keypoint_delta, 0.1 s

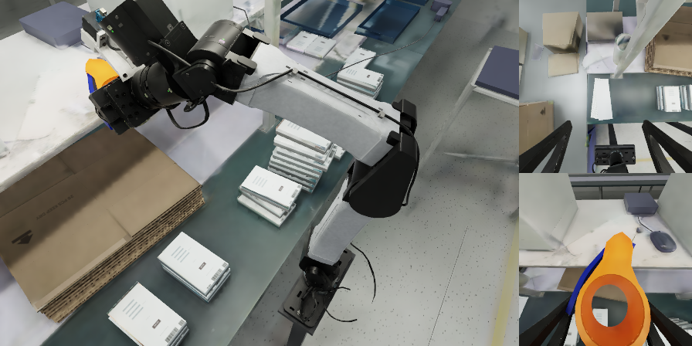R -218 345 436, -69 56 46, 56 1 83, 84. L -468 412 -116, -40 87 30, 58 -1 81, 94. Camera 834, 1 77 63, 100 -1 0

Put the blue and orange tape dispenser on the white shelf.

R500500500505500509494500492 L500500500503500504498500496
